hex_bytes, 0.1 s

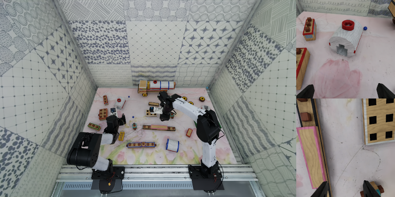R 113 805 468, -17 98 8, 15 -5 99, 49. L -237 817 485, -9 43 90, 99 -4 11, 87. Camera 894, 0 78 63, 100 0 0

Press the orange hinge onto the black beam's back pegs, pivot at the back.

7CA87D7E38018218186F9800800800800800800000
